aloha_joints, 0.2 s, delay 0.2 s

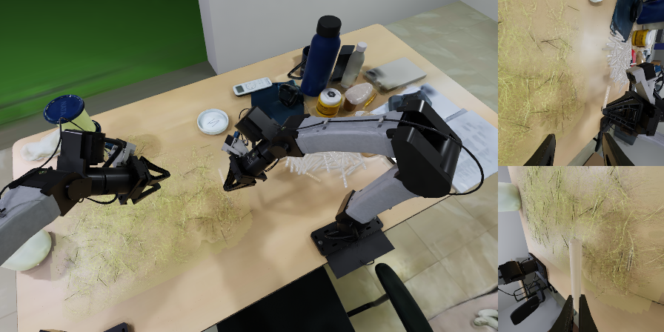R joints 34 81 46 -25 -36 45, 212 -89 111, 2 72 -69, -1 -69 -72, 7. L joints -33 88 65 -31 32 -47, 272 61 165, 11 -72 -69, 0 -69 72, 46. Camera -107 -8 742, 48 -21 -85, -42 -91 -1
[-0.584, 1.544, 1.130, -0.543, 0.566, -0.820, 0.50, 0.587, 1.407, 0.802, -0.428, -0.635, 0.783, 0.08]

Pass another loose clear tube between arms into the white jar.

[-0.637, 1.609, 1.104, -0.406, 0.653, -0.903, 0.50, 0.645, 1.483, 0.850, -0.293, -0.675, 0.896, 0.00]
